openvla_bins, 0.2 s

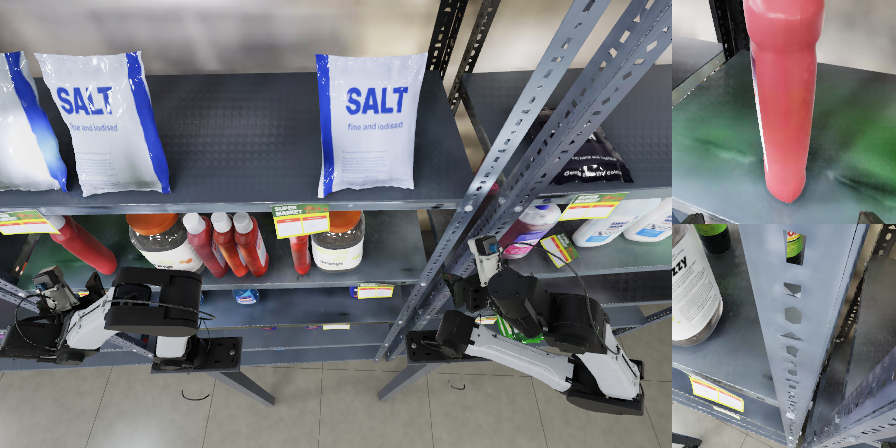R 269 98 758, -34 -36 87, 92 -32 23, 80. L -589 134 817, -36 -62 69, 93 -32 20, 70. Camera 1302, 2 -52 -86

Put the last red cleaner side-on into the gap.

128 128 128 128 128 128 221 126 127 134 127 130 116 198
